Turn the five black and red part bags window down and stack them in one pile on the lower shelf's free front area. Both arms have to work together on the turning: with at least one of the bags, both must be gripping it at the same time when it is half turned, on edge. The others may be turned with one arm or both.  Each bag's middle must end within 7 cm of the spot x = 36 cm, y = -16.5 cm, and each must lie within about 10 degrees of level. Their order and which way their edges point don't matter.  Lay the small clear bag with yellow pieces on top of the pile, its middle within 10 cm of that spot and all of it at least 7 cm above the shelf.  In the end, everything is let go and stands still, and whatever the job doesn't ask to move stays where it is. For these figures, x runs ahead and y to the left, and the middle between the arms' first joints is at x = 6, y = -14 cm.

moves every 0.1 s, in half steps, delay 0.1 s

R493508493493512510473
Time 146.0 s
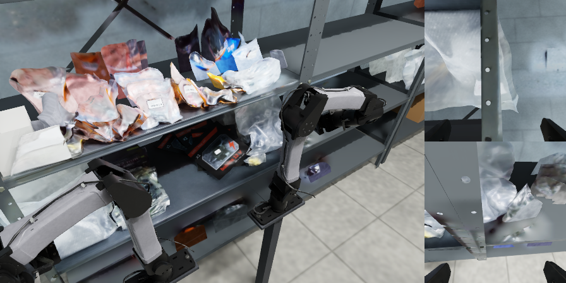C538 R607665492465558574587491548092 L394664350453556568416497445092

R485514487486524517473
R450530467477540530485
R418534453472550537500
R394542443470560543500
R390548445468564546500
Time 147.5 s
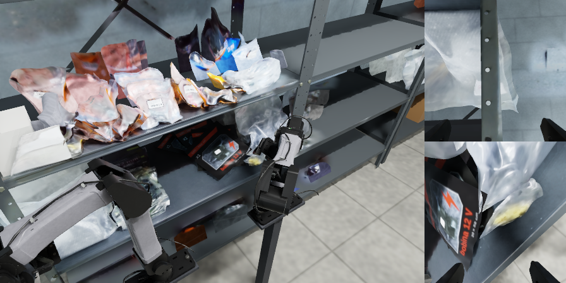C538 R550696473458573554578560480065 L394664350453556568416497445092

R426516519488532538500
R421512516492522536500
R437506510497514525500
R457502509501510516500
R482490519508510510500
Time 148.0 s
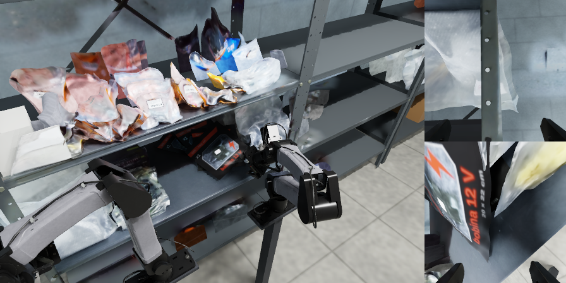C538 R533704468446572543565569467065 L394664350453556568416497445092

R493486524511510505500
R501482527514510505500
R500484524513508502500
R501486523513506502500
R501486523514504500500
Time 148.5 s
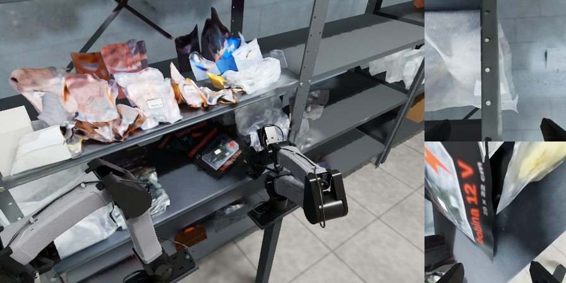C538 R531704469445571544562570464065 L394664350453556568416497445092

R500488517512502501500
R499490512507502500500
R500494507
hold
hold
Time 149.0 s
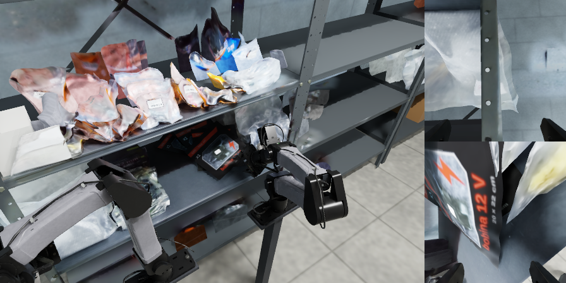C538 R531703471445568549561572467065 L394664350453556568416497445092

hold
hold
R489492516511498505500
R478482536522498510500
R468494539524496512500
R466508535520494509500
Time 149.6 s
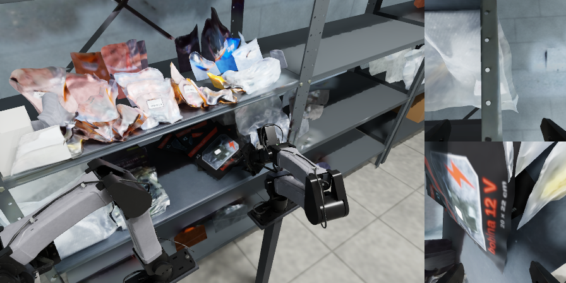C538 R530702473443564552559575472065 L394664350453556568416497445092

R472520529513498506500
R479520527508502506500
R478506531507502505500
R474496533507502505500
R472490534508502503500
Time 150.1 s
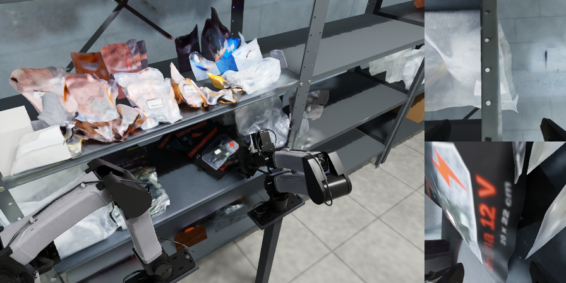C538 R525708476441563551559577474065 L394664350453556568416497445092

R469486534509502504500
R471486531508502503500
R475490529503500502500
R482486526
R489484519
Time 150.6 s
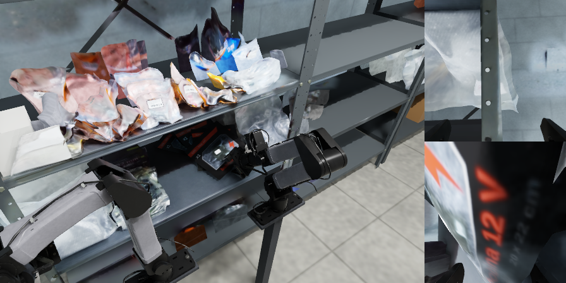C538 R520711479441564549560576474065 L394664350453556568416497445092

R495488511
R497490508
R497490508
R497490508
R497490508
R497492508
R498496503
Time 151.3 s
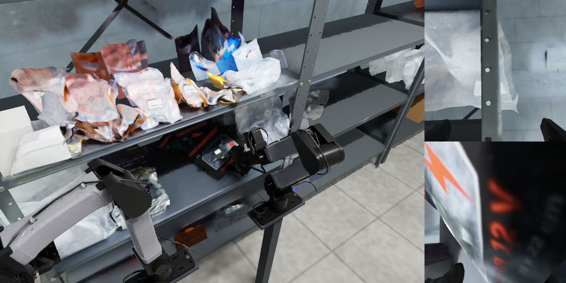C538 R519710480440563550560576474065 L394664350453556568416497445092

hold
hold
hold
R501496491496502499460
R504490483493504500460
R499462484498504506460
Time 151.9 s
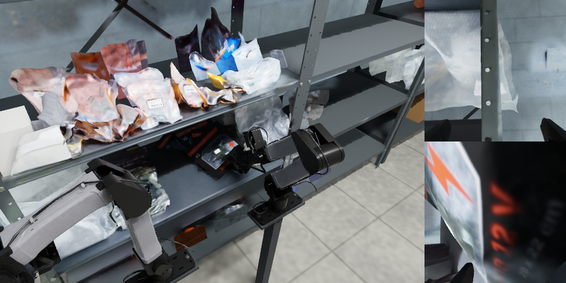C538 R519710480441564549560576473037 L394664350453556568416497445092

R492436490508504510474
R492424490508506513480
R503444485501510508488
R511464481496510502500
R505462482499508502500
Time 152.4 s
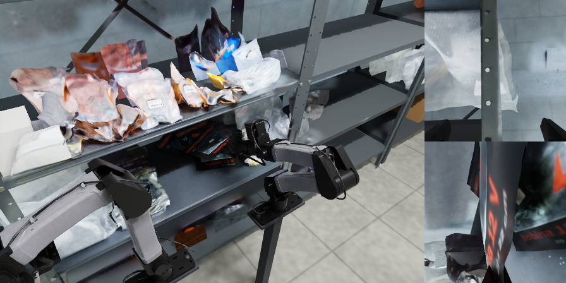C538 R514690480432547556548587486002 L394664350453556568416497445092

R502460487502504504500
R499458492505502506500
R498470499507502505499
R499474502507502505499
R499474504507502505499
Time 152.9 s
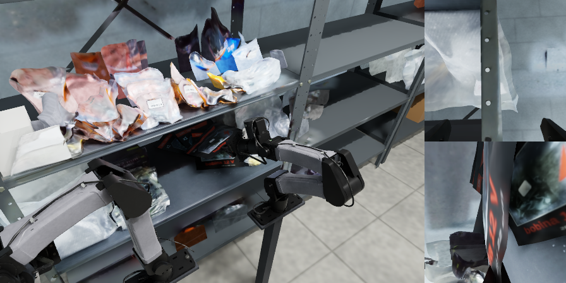C538 R514686477432548556548586484001 L394664350453556568416497445092

R499474504507502505499
R499474504507500505499
R499476504509500504499
R499478504509500504500
R498480506508500503500
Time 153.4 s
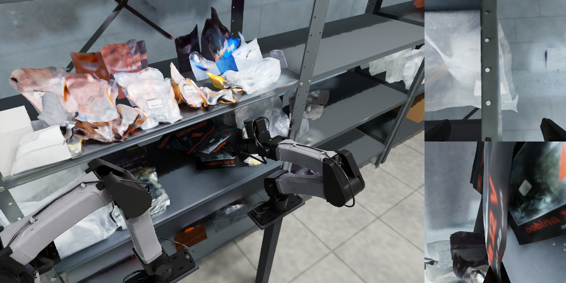C538 R514685477432547557547587484001 L394664350453556568416497445092

R497484505505500503500
R497488505
R498494503
R498496503
R499496502
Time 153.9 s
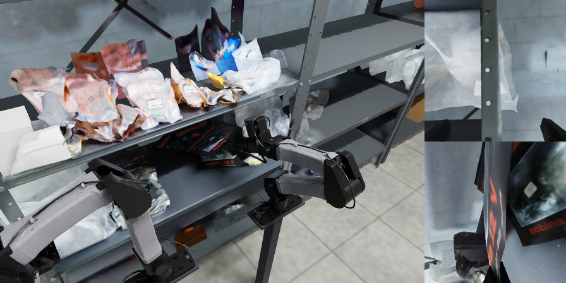C538 R514684477432546557546587485001 L394664350453556568416497445092

R499496502
R499496502
R497496500
R497496500
R497498500
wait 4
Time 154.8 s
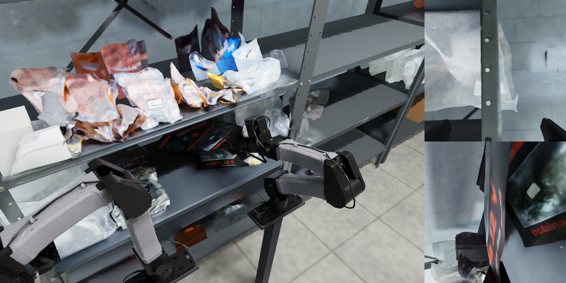C538 R514683478432544558545588486001 L394664350453556568416497445092

hold
hold
R503518475498488486499 L509504508486516512468
R506532453496474475499 L520508517470534525468
R506520421500456466499 L539510539454556541482
R504500396503442461499 L556508563442574552500
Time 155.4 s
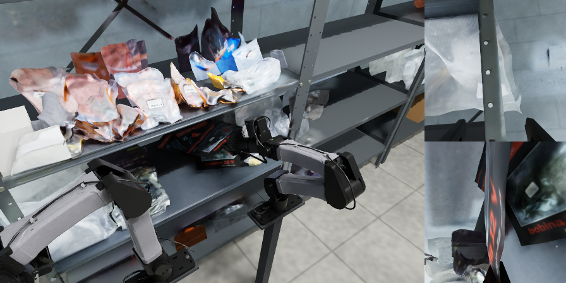C538 R514684476431547555551586490001 L395666350455558568413489452061

R505478377507428461499 L570502581435588562500
R509472365509420460499 L578496584434594566500
R516482358506414456499 L583500580435598565500
R521488351503410453499 L586506577437600563500
R523494355505404455499 L591508573441602561500
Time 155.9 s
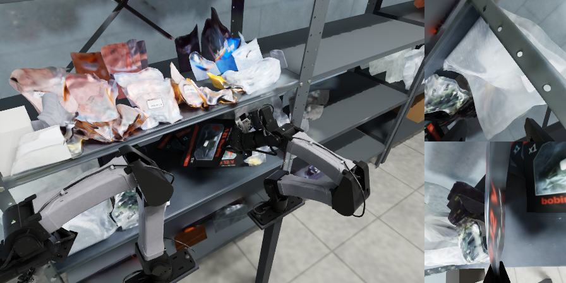C538 R513671457421553532561574527001 L406666365466568565416448511060

R524496361508400457499 L591508568443604560500
R523506370514396466499 L593506562446604560500
R521510371520394475499 L592506557448604561500
R526526379527392485499 L593506552452604562500
R527534387533392491499 L591508548454606563500
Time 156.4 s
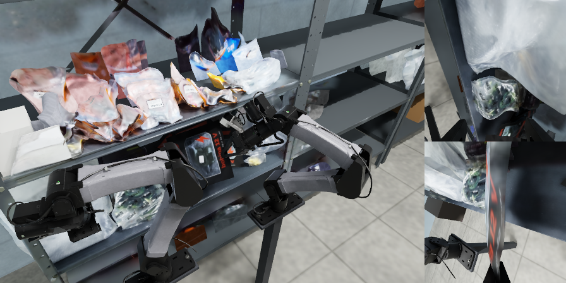C538 R513666435425566492538553576001 L423666380476579557475439575060

R531542407540396501499 L587510546459606562500
R534552419543398505499 L585510542462608561500
R543568435541404504499 L583512541469608559500
R551576441540408501499 L585514539474610555500
R554570450535416502499 L585518539481612548500
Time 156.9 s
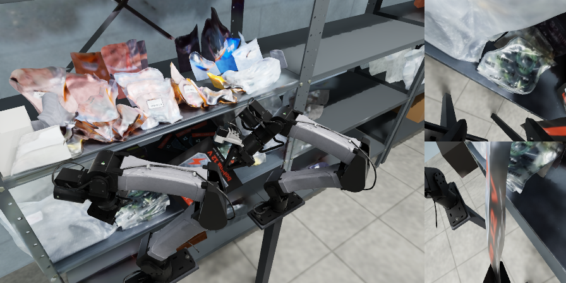C538 R515672426431568474483520597001 L440667391483582555553460575060

R554564457531422505499 L586520538487612542500
R552556468520436502499 L590516536495614535500
R549552468511446498499 L594514534501614530500
R543544466496462492499 L601506526509614526500
R539538461484476489499 L609500522517614521500
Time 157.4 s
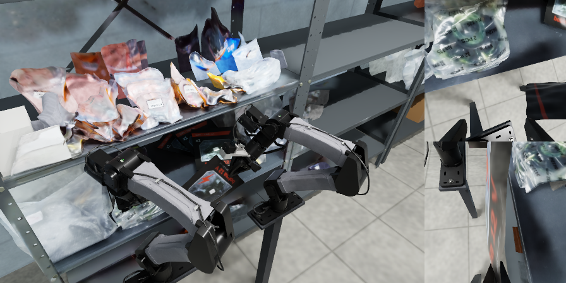C538 R518678428435571473453490588001 L458669398507582556594476523060

R535530454476486486499 L613488516527616517500
R533524450471490485499 L620480510534616511500
R533522450467494484499 L615476500538610505500
R532522451467496484499 L613478491539606500500
R533520450465496483499 L586484489533580498500
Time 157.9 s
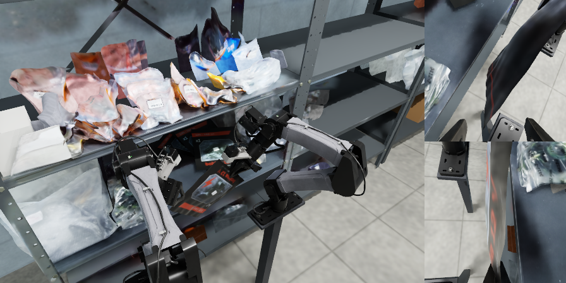C538 R519680429436572473447484583001 L480668399542578546584485449060

R529518455468498483499 L563490490527558497500
R526512462474500484499 L534490500521532498500
R522508472479500488499 L518490505517516497500
R518506478485502490499 L511490508515510496500
R513504485490502490499 L509490508514508498500
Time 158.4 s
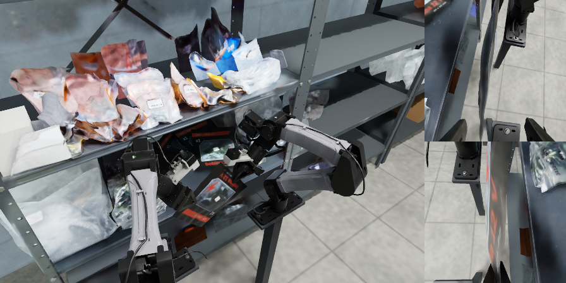C538 R522682424440571464445496583001 L489668396555575537566488426060

R508504491495502494499 L509490508514508498500
R505502496 L506492509514506498500
L507492507511506498500
L505494503508504499500
L502496504
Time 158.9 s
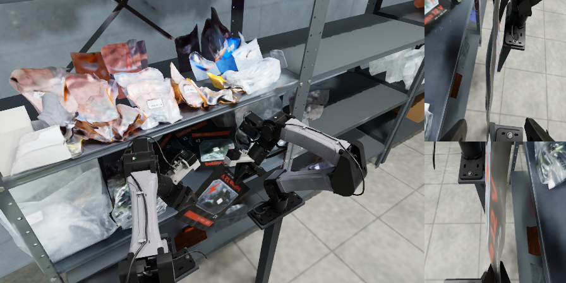C538 R523682423441571462446500584001 L489667397556573539564491424060

hold
hold
hold
hold
L498508528502486501500
L496512555503474502500
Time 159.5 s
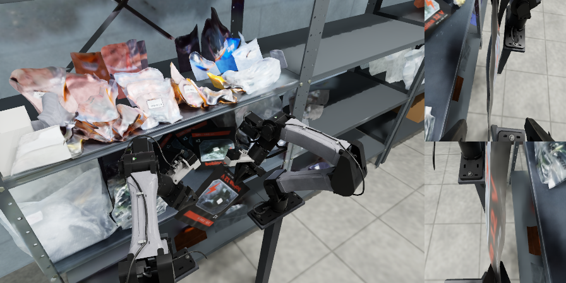C538 R523682423441571462446501584001 L490666398557572540563493423060

L513528558503478502500
L525536559505482503500
L531544536499492504500
L527542521495498504500
L510522521498492503500
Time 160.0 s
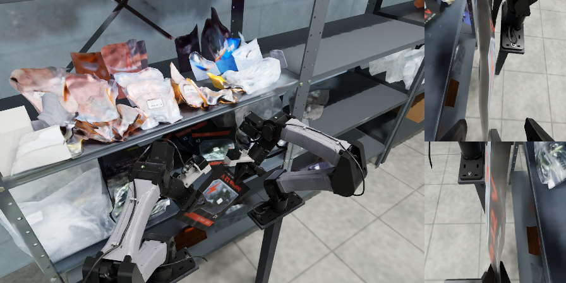C538 R523682423441571462446500584001 L497675401559572536559491420060

L498508520500490503500
L492500521502488504500
L492500519502490504500
L491502516501490506500
L491502516499490504500
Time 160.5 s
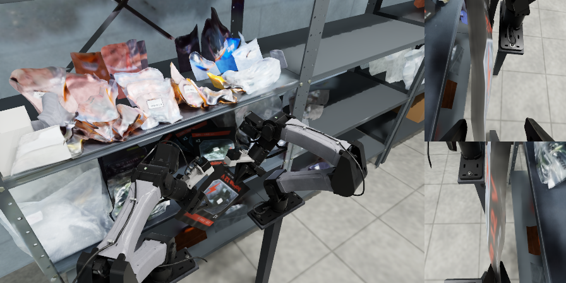C538 R523682423441572462446500584001 L498676402559572536560491420060

L494502513499492504500
L496502509499494502500
L498500506
hold
hold
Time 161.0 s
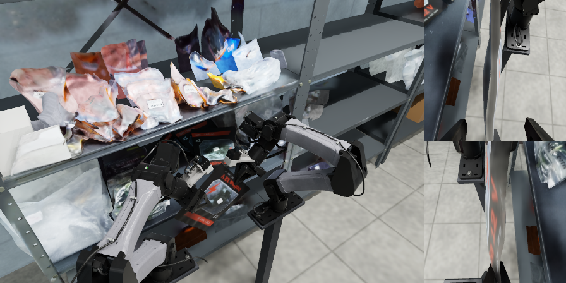C538 R523682423441572462446500584001 L498677404556573538563492423060

L500498500500502500460
L500498500500502500460
L501498498500502500460
L502496497501502498479
R497500505 L505494493500504497491
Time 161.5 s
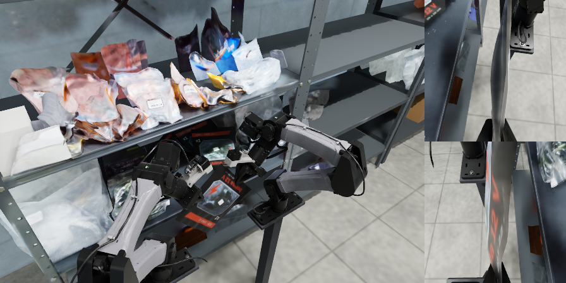C538 R524682422442572461446502584001 L497677404555574539563494423006

R497500505 L505494493498502496494
R497500505 L505494493
R498500503 L505496493
R498500503 L505496493
R496500502 L505494493
L505496493
R498500503 L506496495
R497500505 L505496493
R497500505 L503496495
R498500503 L503496495
R498500503 L505496496
R498500503 L505496496
R498500503 L502496497
R498500503 L502496497
R498500503 L504496498
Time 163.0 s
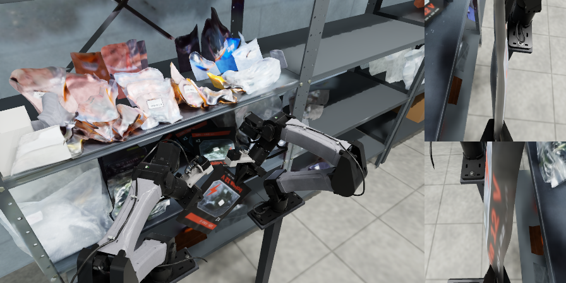C538 R524682422442572461446502584001 L497677404555574538563493422004

R498500503 L504496498
R498500503 L503496500
R497500505
R498500506
R498500506
R499500504
R498500503
hold
R498500503
R499500504
R499500504
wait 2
R507504505503502495540
R511506508506504492540
R523496523515514486540 L497502505505502503496
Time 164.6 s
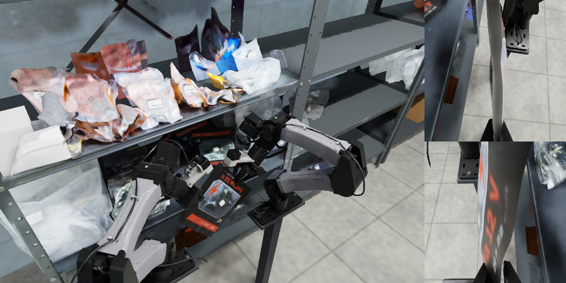C538 R522682424441572464446497584027 L498677403557574536563488423004

R536486535520526482533 L489504509509500508496
R532472583527560485525 L476512510510502521496
R527468619528588491509 L463522508509502533496
R524480644516616499500 L447530502506506551496
R518486663508632510500 L438538491504512561496
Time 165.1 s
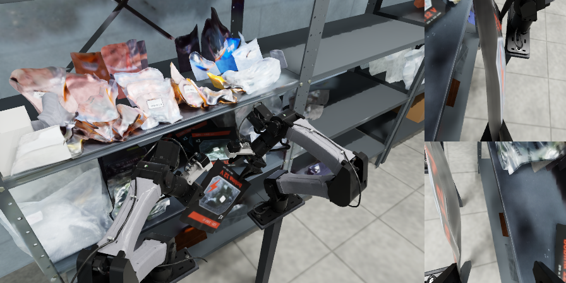C538 R524678437435576494469481593072 L497675405555573540565492424004

R511498666490640525500 L438540481499522568496
R509516648470638540500 L431542476497526574496
R503534612449628552500 L436534490504526571497
R495536591442622562500 L449528496506532565497
R480532571436612570500 L458526500505526552497
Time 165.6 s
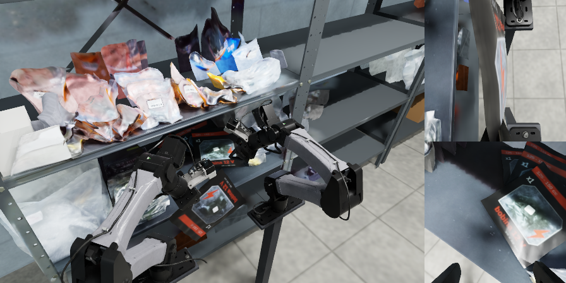C538 R524679466439566544547486587072 L494677400543585531552505415004

R469530559435604576500 L462524505506518543497
R460524550434598584500 L460522511506510536497
R461518549437596590500 L460520511509504533497
R466504552444598598500 L460518516508500530497
R470492557452598603500 L460518516508500530497
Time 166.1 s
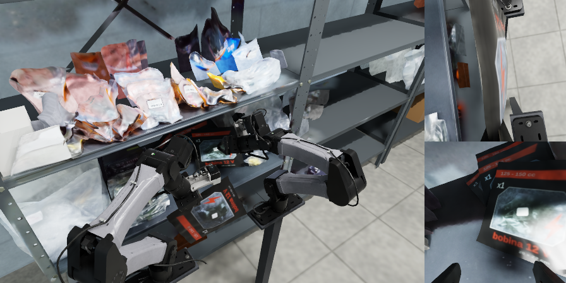C538 R516684477441554560580545539072 L495678398539588526541508409004

R471486555459598608500 L460518516508498530497
R474484555465596610500 L460518516508498530497
R476488542468592612500 L463516515508498527497
R478490531472590617500 L466514513507498522497
R486504510475578607500 L472510512505496518497
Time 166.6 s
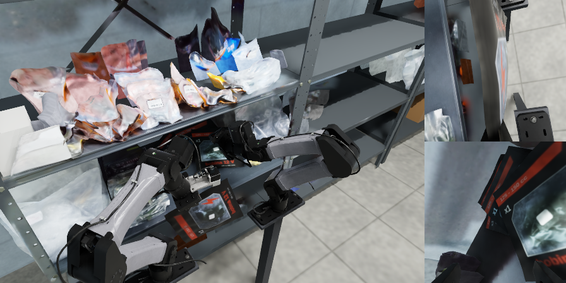C538 R507684483448536577552585495072 L493679399534590526539512409004

R492518494479568597500 L477508508505496513497
R499540480483546563500 L483506507503494509497
R499560470483528535500 L488504504501496506497
R507578473484516506500 L493504503
R512592476485510487500 L498504499
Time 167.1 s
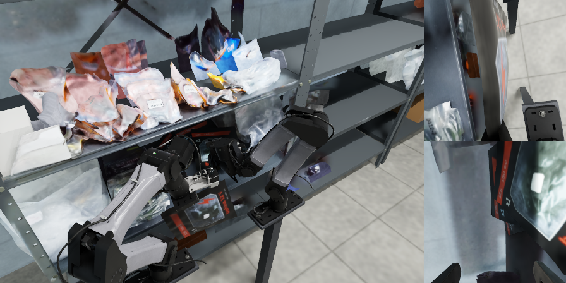C538 R500690479457526586512597477072 L490679400528592529539517409004

R520596482483508479500
R525596486483506476500
R526582487483506479500
R529576486486504478500
R526564487488504479500
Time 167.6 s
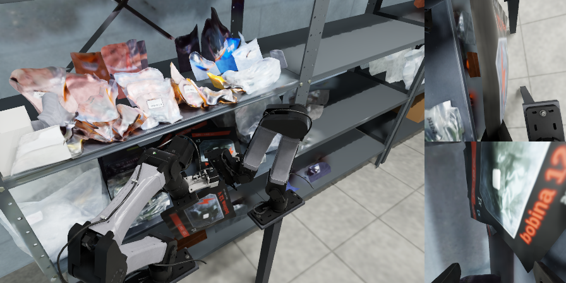C538 R500702477460534585517594470072 L490680400527592529539517409004

R528556488489502480500
R526546491491502482500
R526540491493502483500
R524540490493502483500
R524540490493502483500
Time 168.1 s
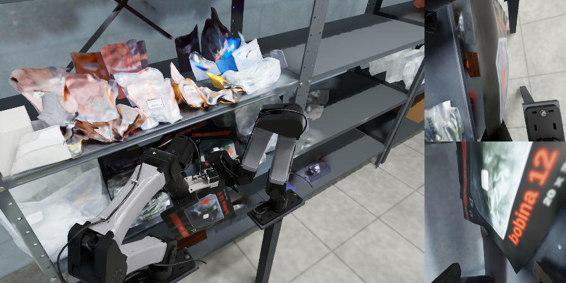C538 R501705477461537585519593468072 L490680400527592529539517409004

R524540490493502483500
R525540493491504484500
R523536494493504483500
R521530495494502484500
R518524495496502485500
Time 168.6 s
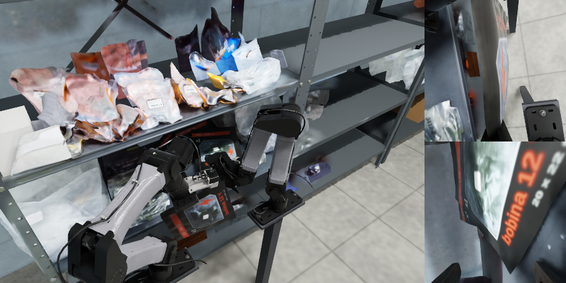C538 R502707476462539584520592466072 L490680400527592529539517409003

R515520496496500488500
R511514498499500492500
R507508500499500494500
R507508500
R507508500
R506506499
R504506501
R504506501
R504504501
R504504498
R504504498
R504504498
R504504501
R497498498
R491494496501496498500
R484492506501494498500
R479492517501494498500
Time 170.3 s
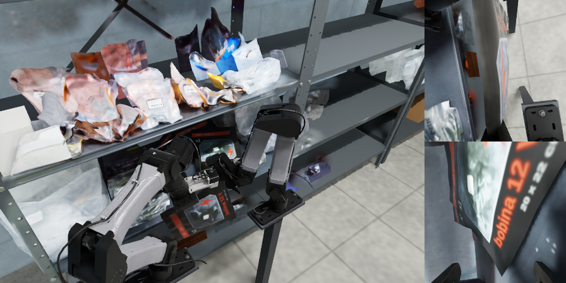C538 R503709475464541584523591465072 L490680400528592528539516409003

R474494531500494500500
R469494542499494502500
R469496544498496503500
R473498539498498503500
R479490530501500506500
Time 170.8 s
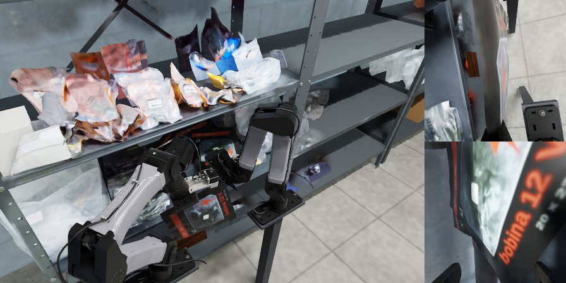C538 R502709482466541585525591466071 L490680400528592528539516409003

R486482524506504509500
R489474519513510506500
R490468518518516505500
R483462520519516508500
R478456521519514511500
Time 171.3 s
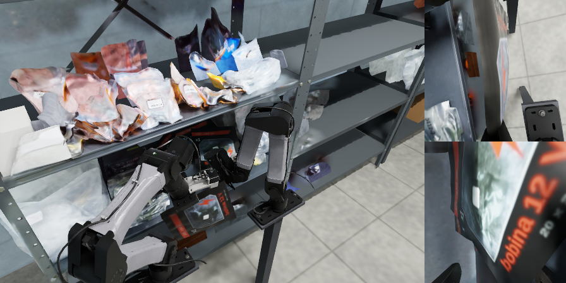C538 R502709483470539587525591468071 L490680400528592528539516409003

R476456520515510513500
R477456518514508515500
R477456518511508515500
R477456518513508516500
R477456518513508516500
R477456518512506518500
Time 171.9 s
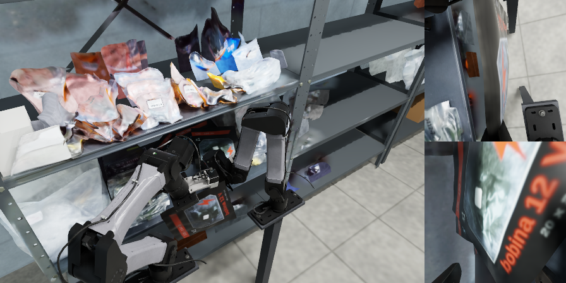C538 R502709484472537589526592470071 L490680400528592528539516409003

R479458517510506517500
R482460512510504517500
R486466510509504516500
R491476506505502513500
R495484504503500509500
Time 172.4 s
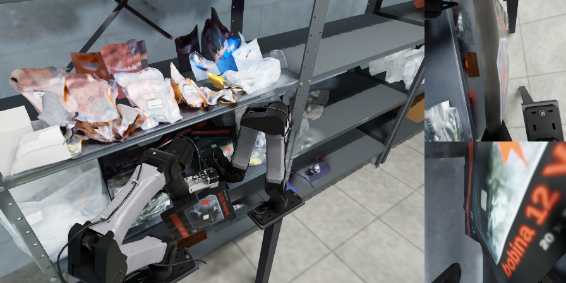C538 R500705485473532591522594473071 L490680400528592528539516409003

R494492501
R496498499
hold
R498504499
R500504497
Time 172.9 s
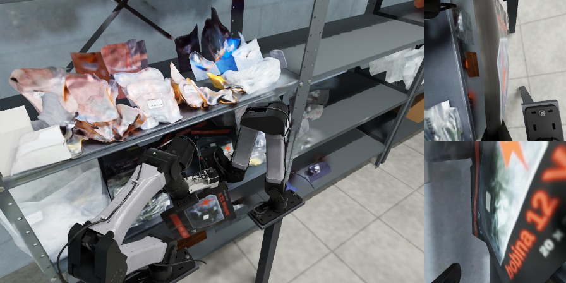C538 R499703486472530591518595475071 L490680400528592528539516409003

R500504497
R500504497
R500504497
R500504497
R501504498
R501504498
R503504500
R503504500
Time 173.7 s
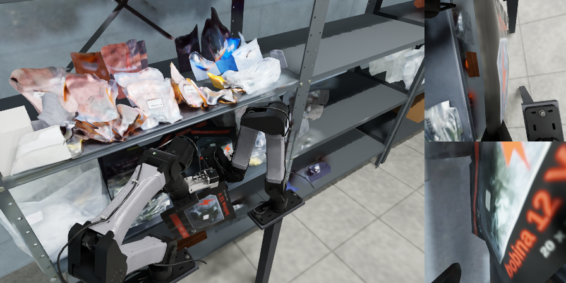C538 R499703486471530591518595474071 L490680400528592528539516409003

R503504500
R503502500
R503502500
R504502501499500494460
R503500502497500491460
R502492504497498491460
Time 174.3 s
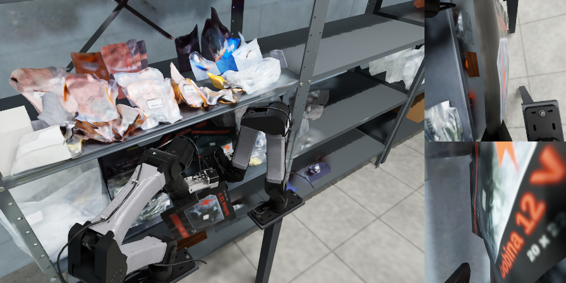C538 R499703486471531591518595474033 L490680400528592528539516409003

R497488508497498491467
R493478500498490489477
R490478490496482485493
R490480476495472482500
R487472466496466485500
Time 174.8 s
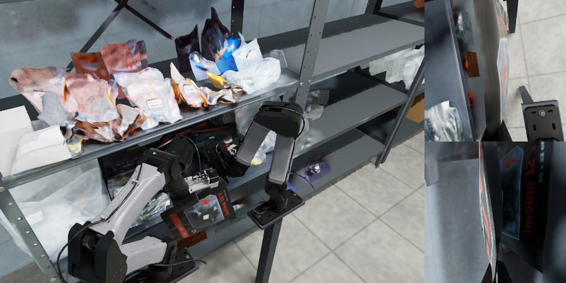C538 R499696487469529591517595475004 L490680400528592528539516409003

R487470469499470492500
R491468474502478497498
R491484484501486496498
R494498488501492496498
R493504493499494494498
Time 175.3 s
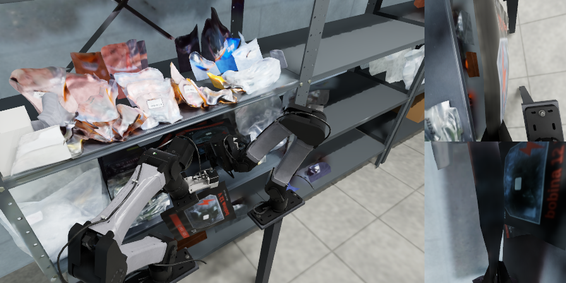C538 R498688483458529586519595477003 L490680400528592528539516409003

R493504493501496496498
R492500494
R492498494
R494498498
R494498498
